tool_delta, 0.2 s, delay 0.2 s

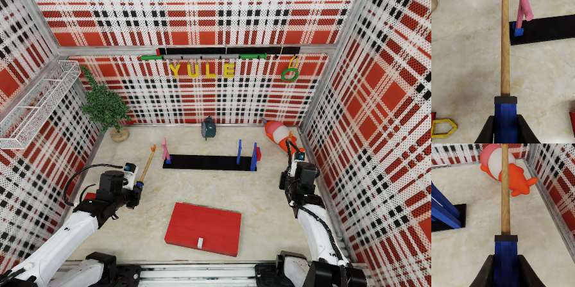R 301 728 452, 14 61 78, 98 0 -18, 24. L -314 762 406, 11 73 67, 98 2 -18, 24. Camera 882, 0 76 65, 100 0 0

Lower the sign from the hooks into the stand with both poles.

R615471506509518495476 L625505506506524494476
